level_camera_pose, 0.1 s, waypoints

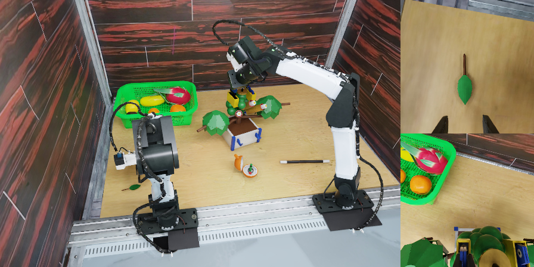R 124 557 874, -29 71 64, 91 0 40, 5. L -219 781 605, -43 89 -15, -32 0 95, 37. Camera 835, 0 68 73, 100 0 0
R531639468471571564591500540005 L445695401457589485468500595037

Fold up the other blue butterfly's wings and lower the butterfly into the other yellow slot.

R531642468471571564591501541000 L445695401456589485468500595038
